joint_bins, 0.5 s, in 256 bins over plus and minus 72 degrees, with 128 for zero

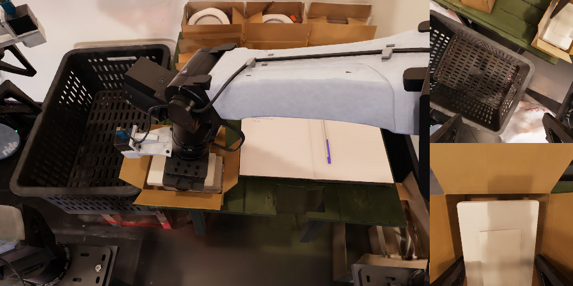R joints 66 117 92 -52 -1 -25, 178 94 62, 7 21 -97, 100 -1 7, 77. L joints 27 81 76 -85 28 89, 240 347 190, 22 -41 -88, -88 -47 0, 94. Camera -78 -1 552, 53 8 -84, 8 -100 -4

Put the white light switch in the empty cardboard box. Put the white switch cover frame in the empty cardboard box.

129 124 147 105 128 129 205 128 128 128 128 128 128 255
